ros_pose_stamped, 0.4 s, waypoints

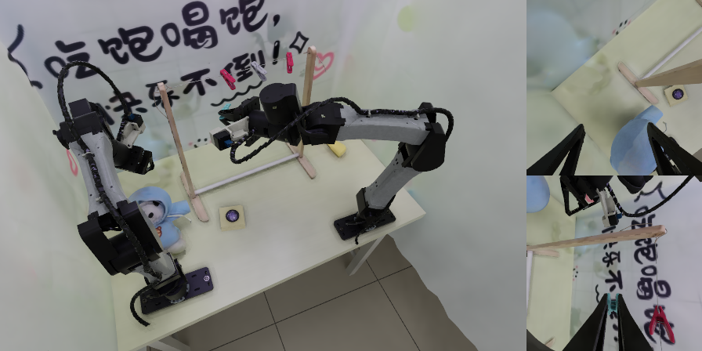R 238 59 385, 75 61 -24, 32 -2 95, 15. L 298 307 239, 36 -23 -90, -58 -82 -2, 79. Camera -295 157 878, 55 -20 -81, -35 -94 0
right_pose: {position: {x: 0.2376, y: 0.0590, z: 0.3849}, orientation: {x: 0.413, y: 0.671, z: 0.581, w: 0.203}}
right_gripper: {position: 0.0150}
left_pose: {position: {x: 0.2976, y: 0.3073, z: 0.2393}, orientation: {x: 0.929, y: -0.297, z: 0.212, w: 0.056}}
left_gripper: {position: 0.0795}

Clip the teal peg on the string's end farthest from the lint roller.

right_pose: {position: {x: 0.2327, y: 0.0835, z: 0.4441}, orientation: {x: 0.244, y: 0.672, z: 0.655, w: 0.243}}
right_gripper: {position: 0.0095}
left_pose: {position: {x: 0.2972, y: 0.3077, z: 0.2395}, orientation: {x: 0.930, y: -0.296, z: 0.212, w: 0.056}}
left_gripper: {position: 0.0800}
